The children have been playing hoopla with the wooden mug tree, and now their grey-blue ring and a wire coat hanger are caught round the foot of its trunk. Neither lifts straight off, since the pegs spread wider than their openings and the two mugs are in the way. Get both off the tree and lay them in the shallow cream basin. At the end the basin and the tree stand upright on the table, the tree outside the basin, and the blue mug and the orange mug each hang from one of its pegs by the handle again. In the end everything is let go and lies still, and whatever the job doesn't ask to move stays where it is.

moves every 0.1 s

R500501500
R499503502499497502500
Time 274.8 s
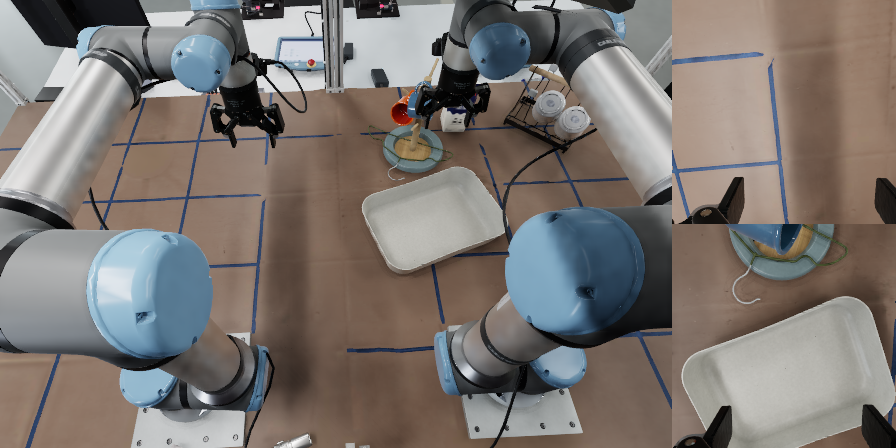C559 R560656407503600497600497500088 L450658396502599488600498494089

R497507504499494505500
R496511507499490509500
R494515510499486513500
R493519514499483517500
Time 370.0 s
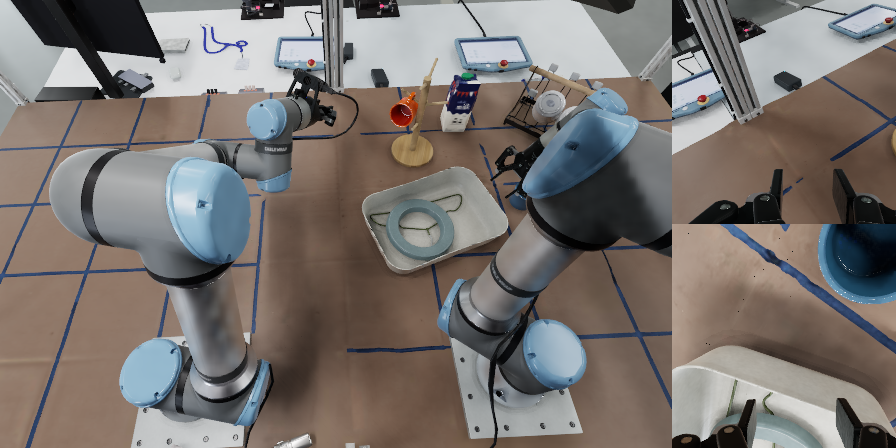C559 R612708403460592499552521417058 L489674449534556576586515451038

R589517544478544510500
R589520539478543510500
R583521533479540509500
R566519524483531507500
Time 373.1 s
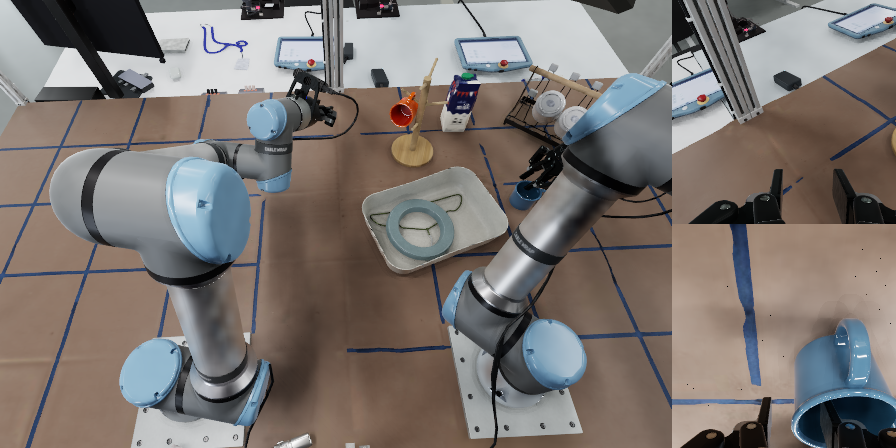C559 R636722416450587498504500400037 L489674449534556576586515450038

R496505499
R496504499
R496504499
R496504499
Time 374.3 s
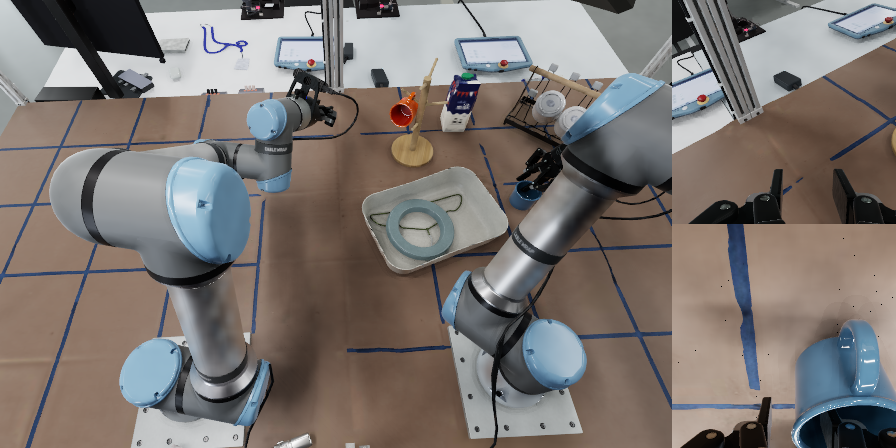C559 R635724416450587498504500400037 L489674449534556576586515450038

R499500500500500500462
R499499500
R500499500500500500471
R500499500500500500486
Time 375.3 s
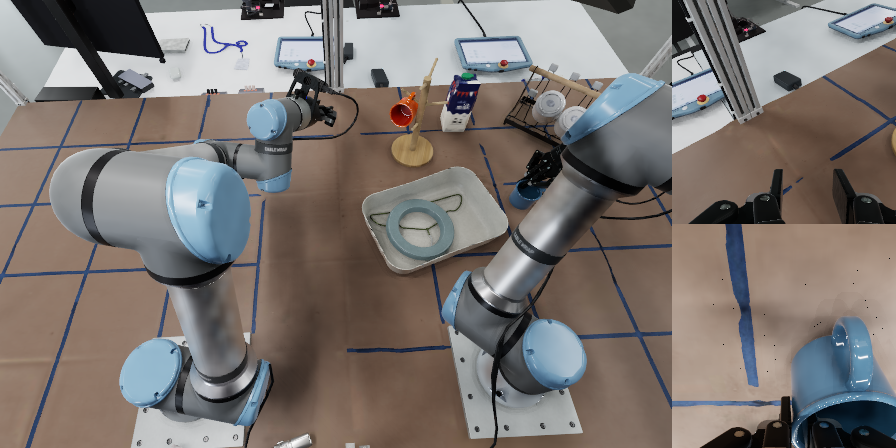C559 R634723415450586497504500400011 L489674449534556576586515450038

R501473501
R501479501
R501487501
R501493501
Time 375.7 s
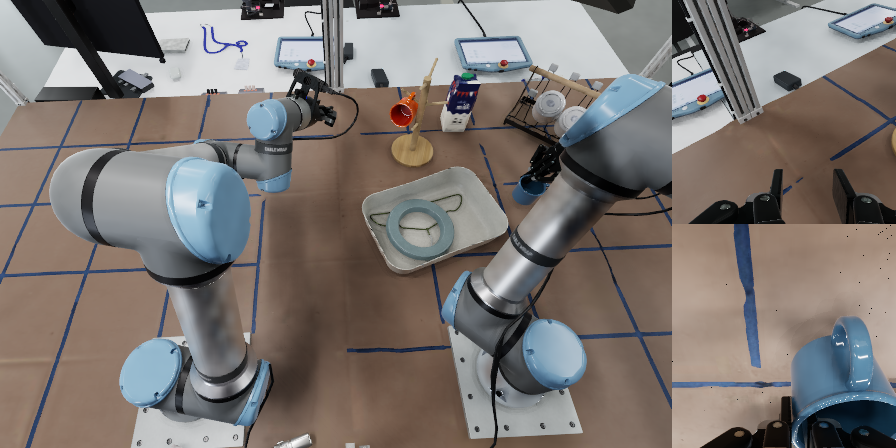C559 R634717415450586498504500400011 L489674449534556576586515450038

R501496501
R501498500
R500500500
hold
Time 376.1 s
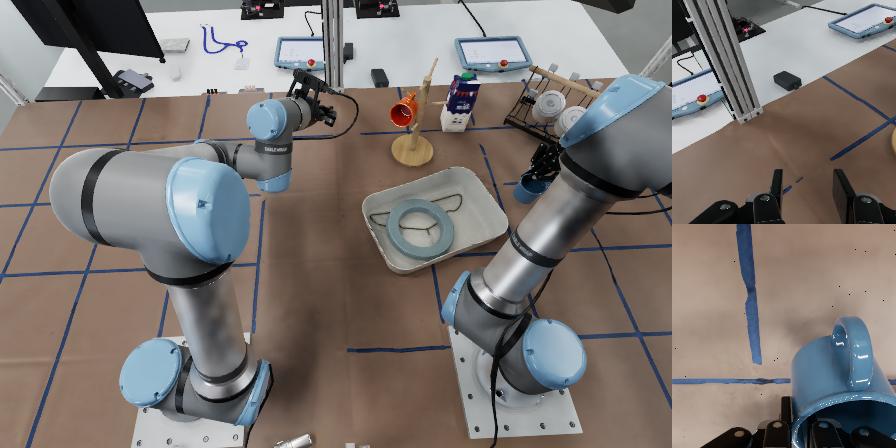C559 R635716416450587498504500400011 L489674449534556576586515450038

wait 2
R499501500
R496499501502498500490
R491496504504494501490
R485492507508490502490
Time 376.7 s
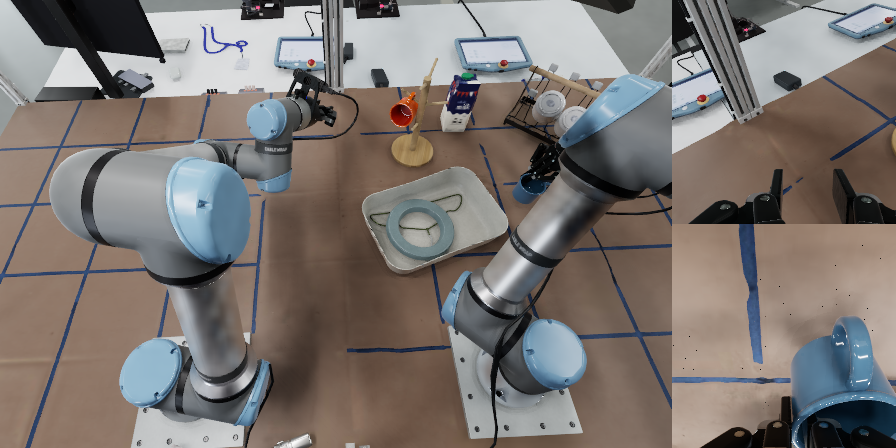C559 R634716416450587498506501400011 L489674449534556576586515450038

R479487510511485502490
R472483512514481503490
R466479514517477503490
R460475515520474503490
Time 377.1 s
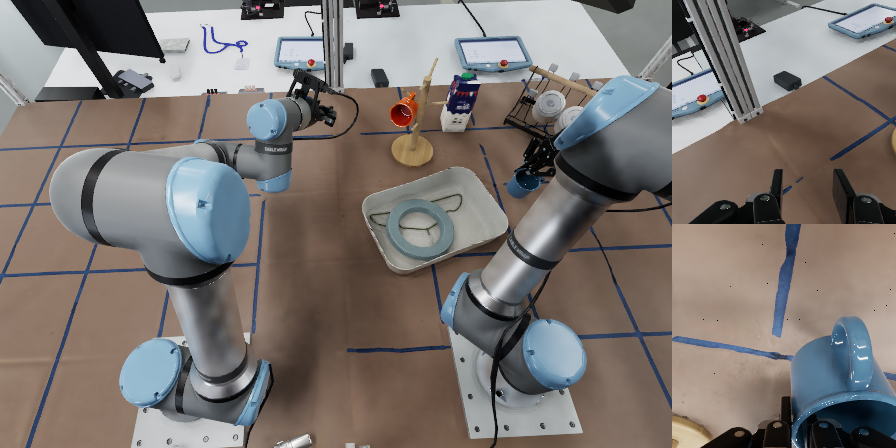C559 R628713419448585500520512403011 L489674449534556576586515450038

R455472516523470503490
R450469517526467503490
R445466517528465503490
R441464516530462504490
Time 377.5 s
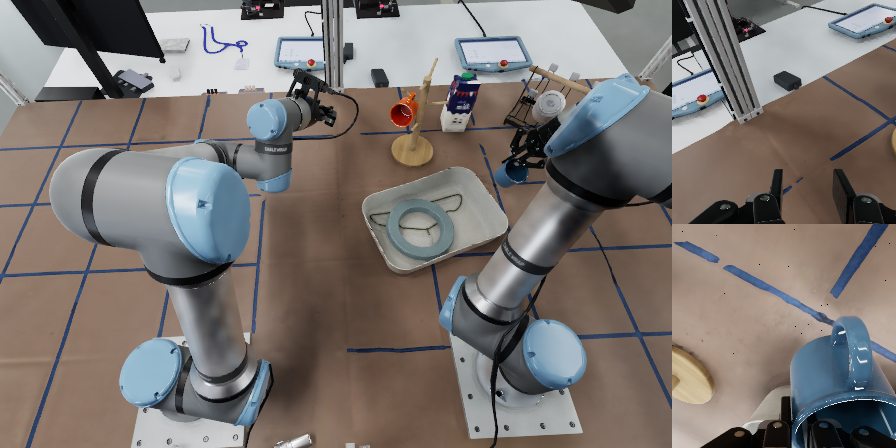C559 R616706423445584504544532416011 L489674449534556576586515450038

R437462515532461504490
R434460514534459504490
R432458512536459503490
R430457510537458503490
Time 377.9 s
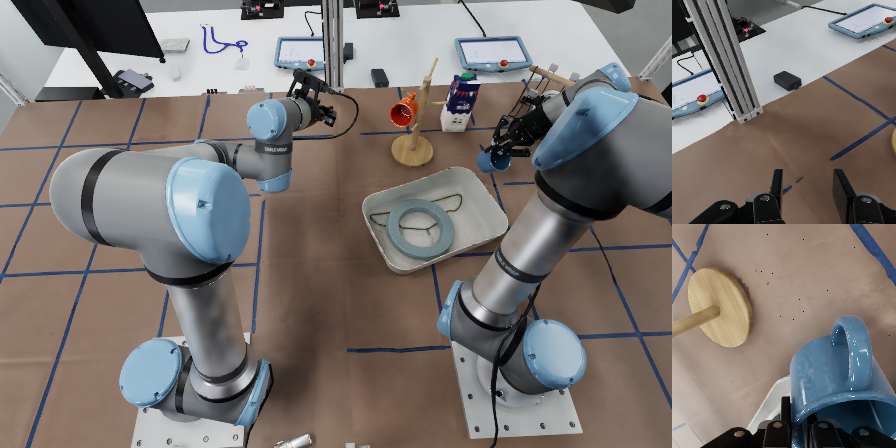C559 R601696426440580507566554447011 L489674449534556576586515450038

R429456508538458503490
R429456506538458503490
R429456503538459503490
R430456501538460503490
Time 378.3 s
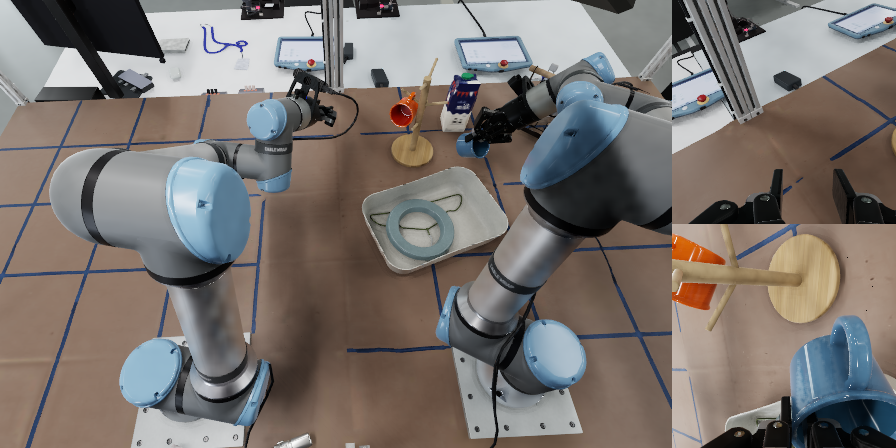C559 R584686427435575510575566491011 L489674449534556576586515450038

R432456499538462503490
R434457496537464503490
R438459495536466503490
R441461493534468502490
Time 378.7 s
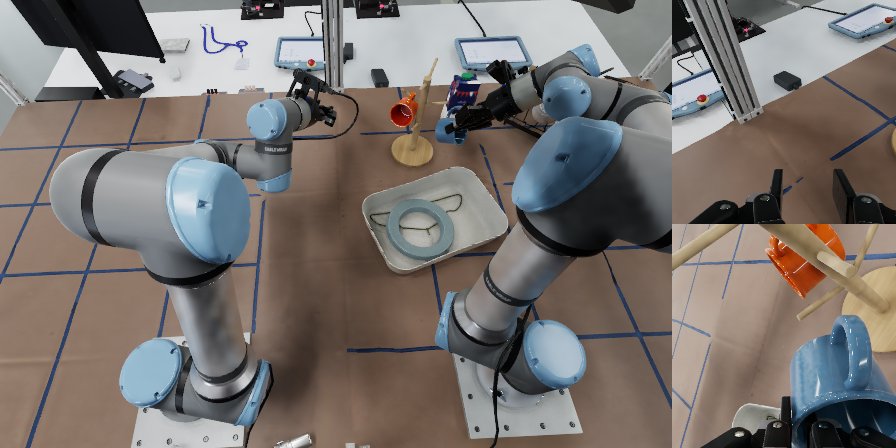C559 R568676427430570512569564534011 L489674449534556576586515450038

R445463492533470502490
R450466491530473502490
R455469491527476502490
R461473491524479502490
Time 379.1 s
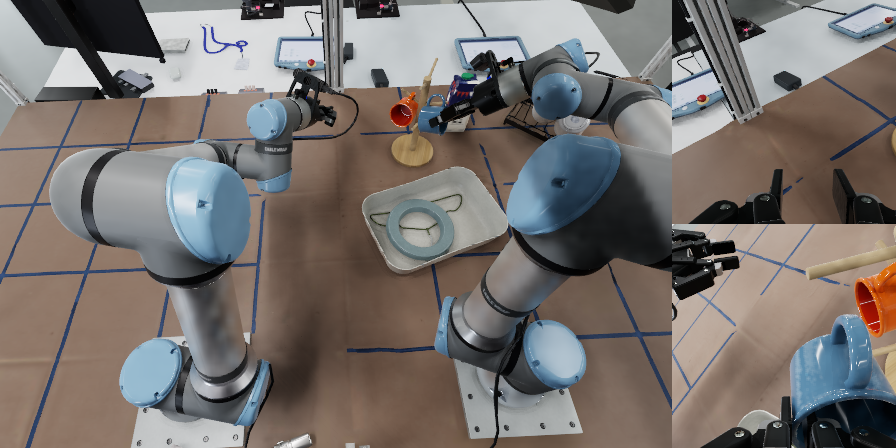C559 R556667425425565512556552564011 L489674449534556576586515450038

R467477492520483502490
R474482493516486501490
R481487494512490501490
R488491496507494501490
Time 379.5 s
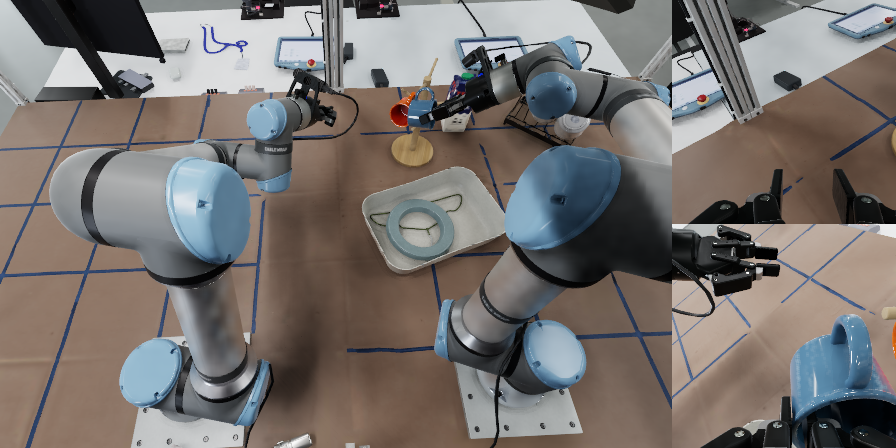C559 R550663423423563512547542578011 L489674449534556576586515450038

R493495497504496501490
R496497499
R498498499
R498499500
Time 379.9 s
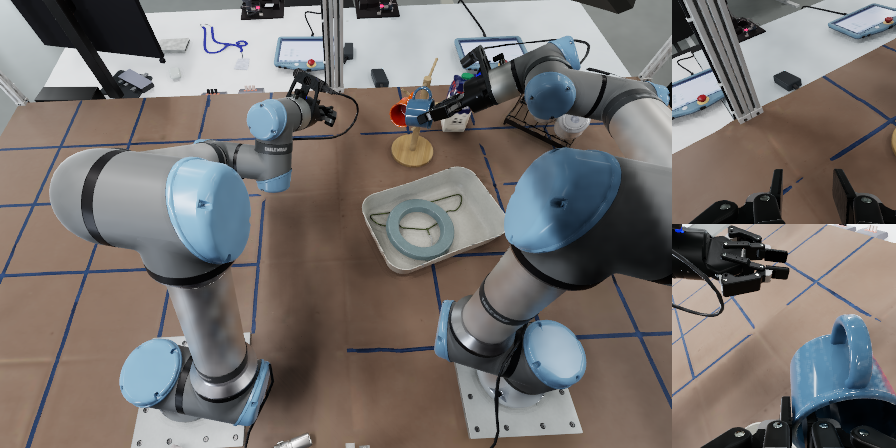C559 R548662422422562512545541580011 L489674449534556576586515450038

hold
hold
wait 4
R499501506
R498501511
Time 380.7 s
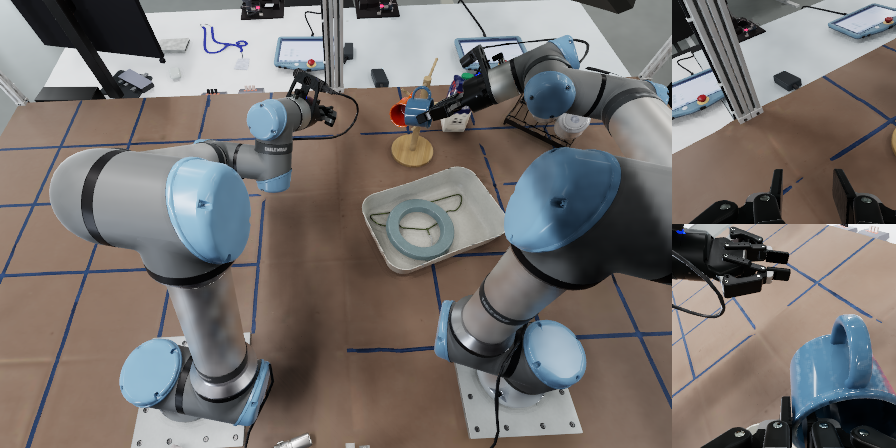C559 R548662423422562512544541580011 L489674449534556576586515450038

R496502517501501500490
R496501515
R499504516
R503506516
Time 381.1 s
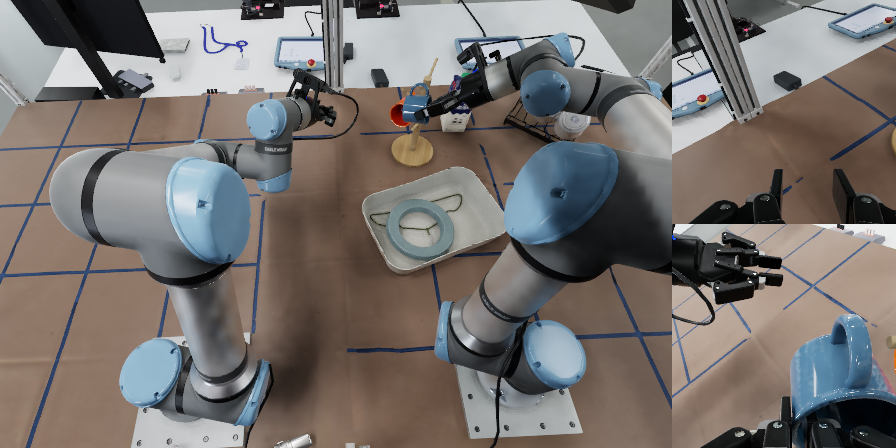C559 R547663426422561512545541580011 L489674449534556576586515450038

R506508517
R508509517
R508509516
R508508515
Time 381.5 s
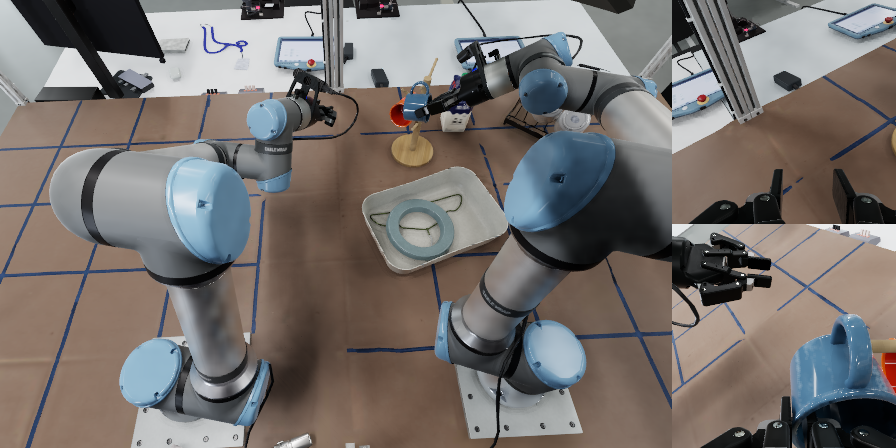C559 R548665430422561513545541580011 L489674449534556576586515450038

R508507514
R507507513
R507506512
R506506511
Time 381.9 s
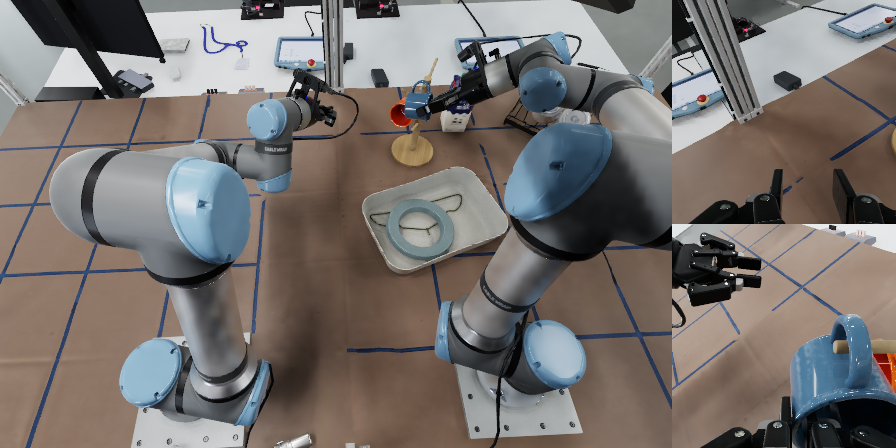C559 R550666434422561513545541580011 L489674449534556576586515450038

R506505510
R506505509501500499490
R505504508
R505504507502500499490
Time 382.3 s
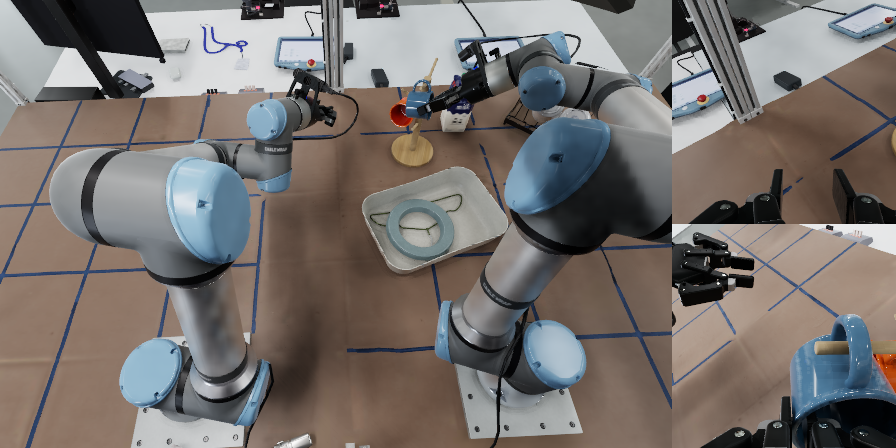C559 R551667436422561513545540580011 L489674449534556576586515450038

R504504506
R504504505502500499490
R504503505
R504503504502500499490
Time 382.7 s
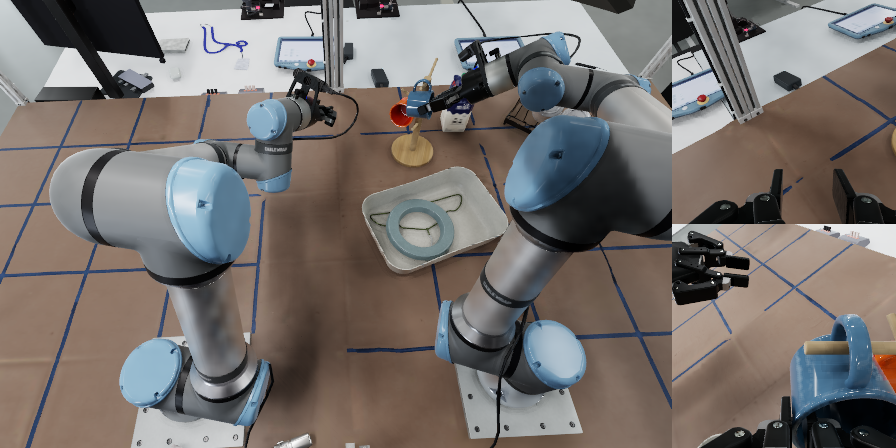C559 R551668437423562514545539580011 L489674449534556576586515450038

R503503504
R503503504
R503503504501501499490
R503503503
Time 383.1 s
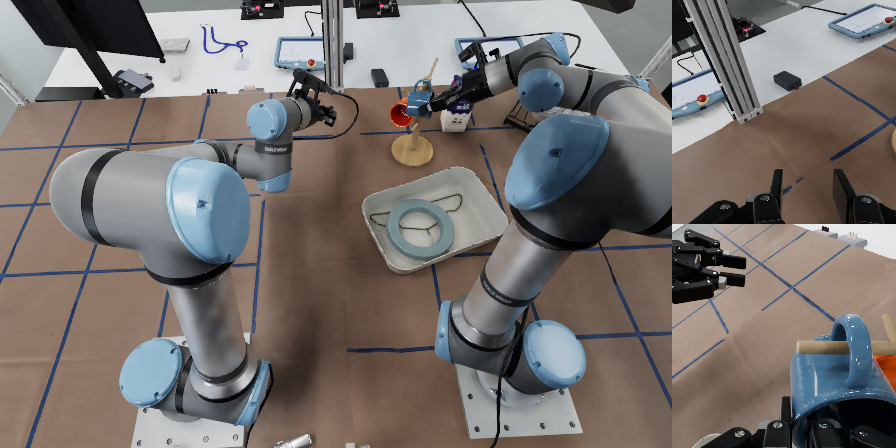C559 R552669438423562514545538581011 L489674449534556576586515450038

R503503502501501499490
R502504502
R502504501501500499490
R502505501
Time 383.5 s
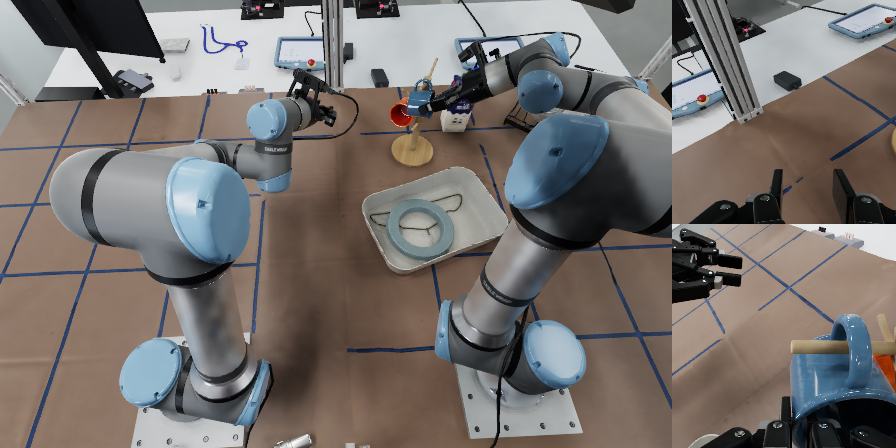C559 R552669439423562515546537581011 L489674449534556576586515451038

R502505501501500499490
R502505501
R502504501
R501503501
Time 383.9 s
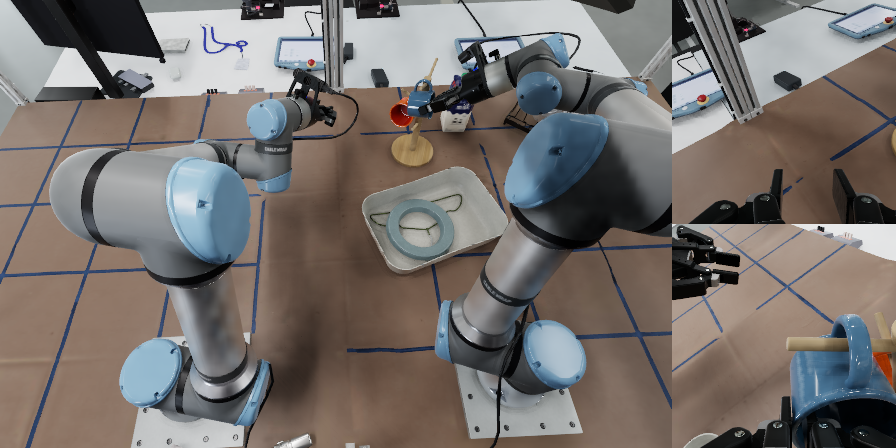C559 R553670439424563516546536581011 L489674449534556576586515451038

R501502500
hold
hold
hold
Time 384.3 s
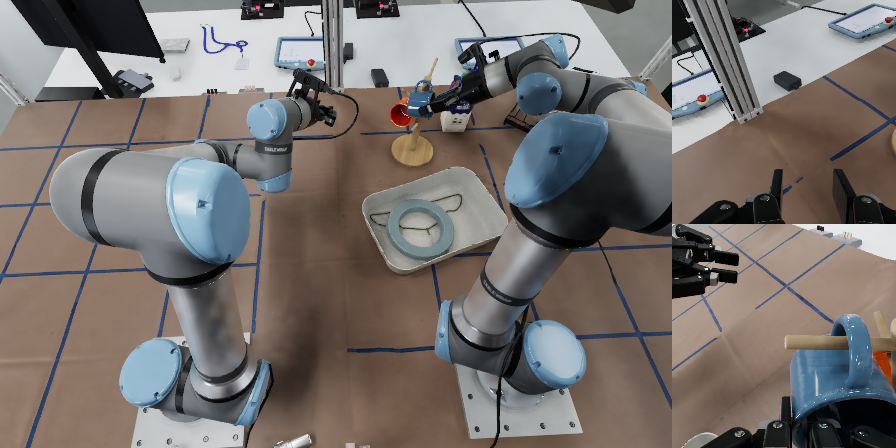C559 R553671439424563516546536581011 L489674449534556576586515451038

R501500500501500500527
R501500500501500500527
R501499500501500500527
R501498500501500500527
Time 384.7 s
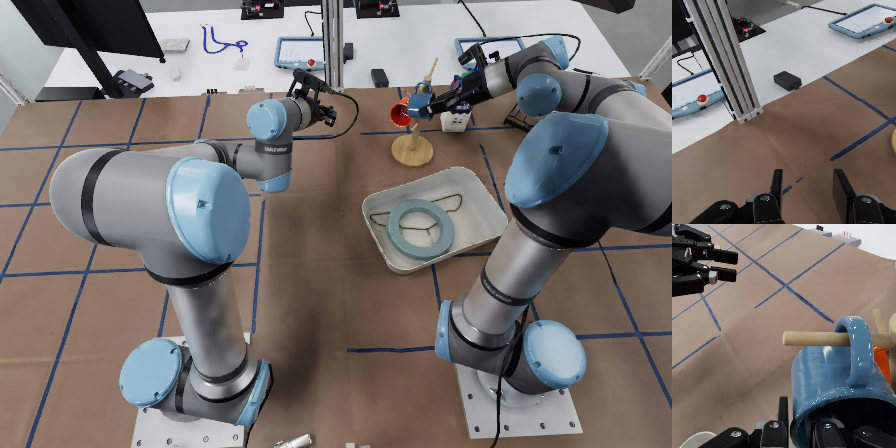C559 R553671439424563516546535581022 L489674449534556576586515451038

R502497499500500500523
R503496499500500500507
R517484496
R532472492
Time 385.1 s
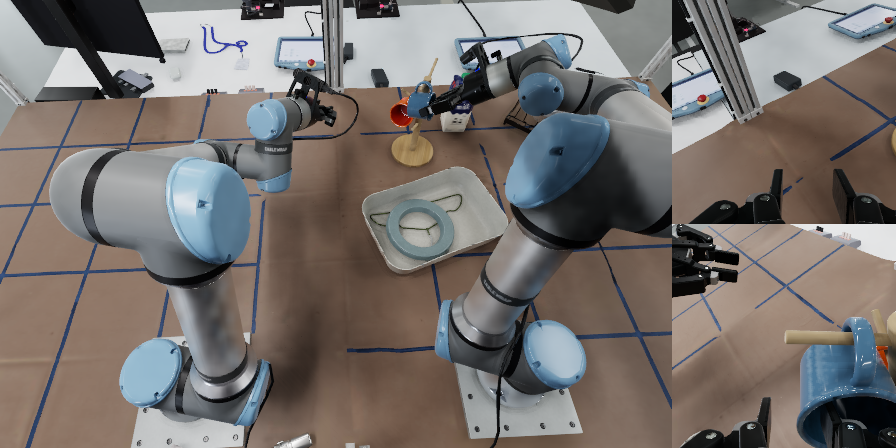C559 R554670439424563516546535581038 L489674449534556576586515451038

R535457492
R534446492
R528439493
R524435494
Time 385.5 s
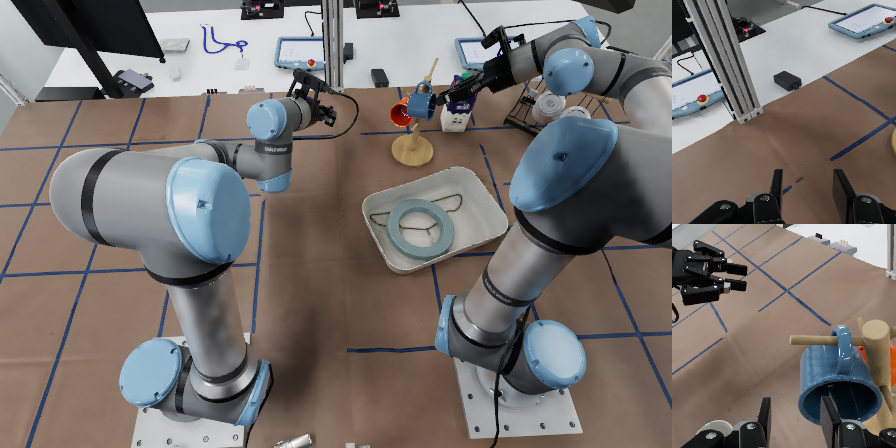C559 R563658437424563516546535581038 L489674449534556576586515451038

R517449496
R511465497
R506480498
R503490499
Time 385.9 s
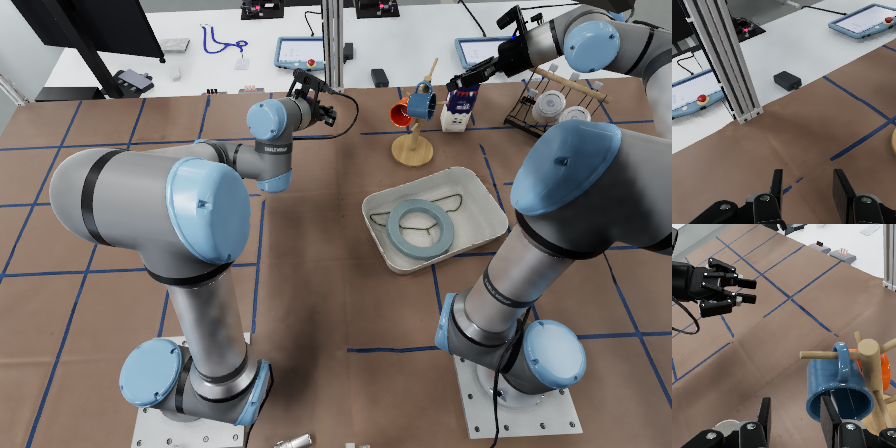C559 R566648436424563516546535581038 L489674449534556576586515451038

R501495499
R500497500
hold
hold
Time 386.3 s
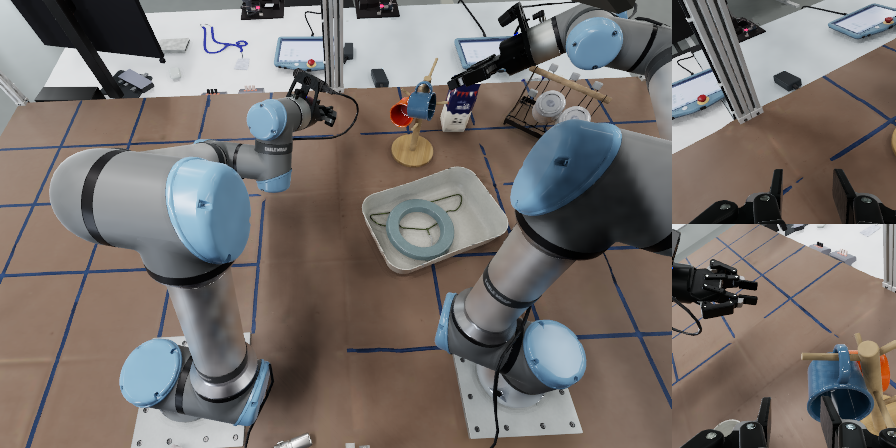C559 R566647436424563516546535581038 L489674449534556576586515451038

hold
hold
hold
hold
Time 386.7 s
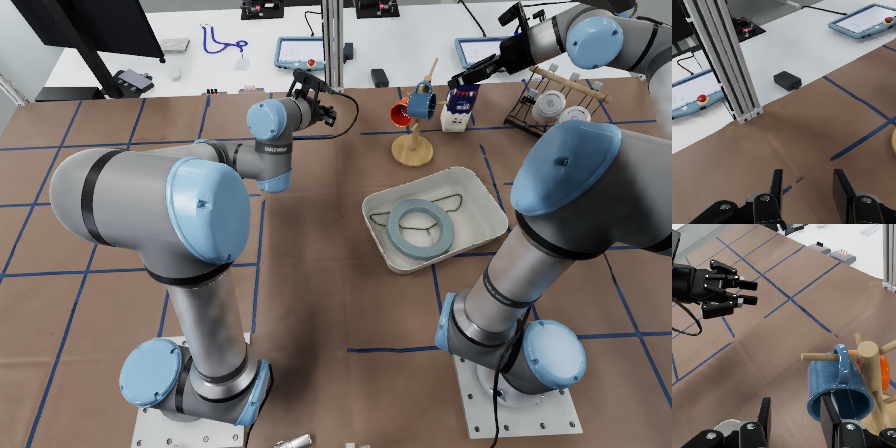C559 R566647436424563516546535581038 L489674449534556576586515451038

hold
hold
hold
hold
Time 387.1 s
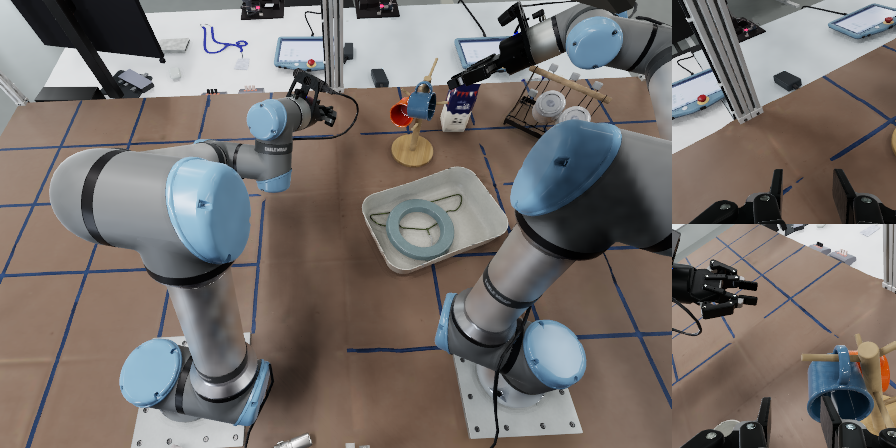C559 R566647436424563516546535581038 L489674449534556576586515451038

hold
hold
hold
hold
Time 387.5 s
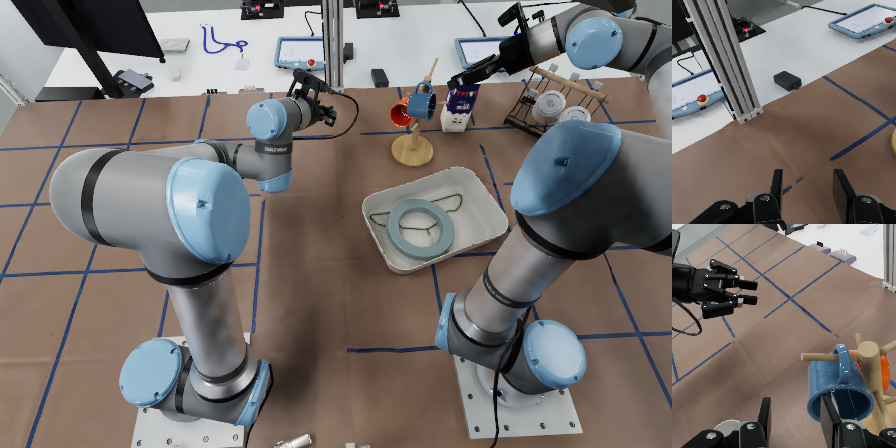C559 R566647436424563516546535581038 L489674449534556576586515451038

done
